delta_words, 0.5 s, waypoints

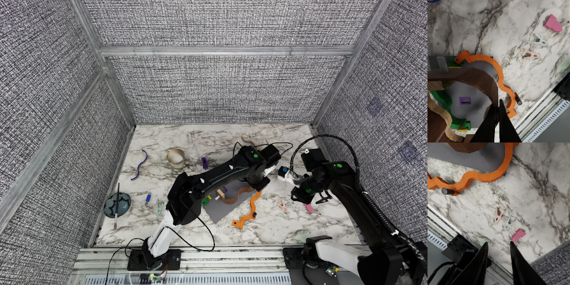R 329 726 329, -13 98 14, 65 -2 76, 33. L 178 735 379, 24 96 12, 61 -5 -79, 4. Camera 880, 0 77 64, 100 0 0

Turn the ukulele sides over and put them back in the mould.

R up 3 near 8 tipnear 1 open 1 L left 12 down 37 near 7 tipnear 1 cw 1 tipleft 6 close 4
